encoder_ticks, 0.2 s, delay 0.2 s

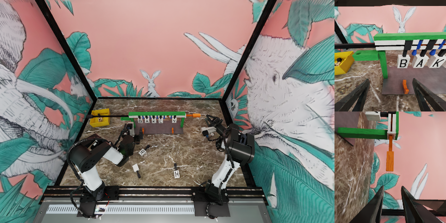R joints -24 109 37 74 -61 -90, 421 -332 167, 80 60 1, -2 1 100, 37. L joints -39 104 23 68 -36 -7, 371 161 108, 98 2 -19, 2 -100 0, 90. Camera -118 -55 897, 63 -1 -78, 0 -100 1
1779,3291,2472,2892,1348,1027,37,1604,3232,2306,2825,1641,1964,90

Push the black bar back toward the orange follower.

1682,3357,2569,2846,1224,1034,37,1726,3077,2226,2753,1778,1918,91
